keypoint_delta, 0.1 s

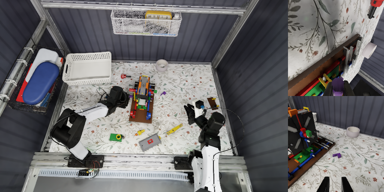R 254 780 366, -46 25 85, 88 1 47, 18. L -91 905 494, 40 66 64, 8 -72 69, 15. Camera 981, 1 88 48, 100 -2 0

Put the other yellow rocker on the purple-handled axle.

R500500500504500502496500498 L512498501500513486503490507
